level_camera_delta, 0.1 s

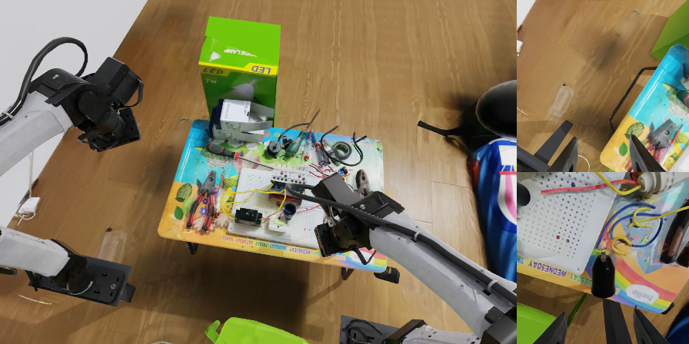R 180 730 213, 4 99 14, 97 -7 24, 57. L -318 617 422, -15 93 33, 92 1 38, 46. Camera 814, 0 88 48, 100 0 0

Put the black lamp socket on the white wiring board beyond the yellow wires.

R504522502500493500499 L500500500500500500501
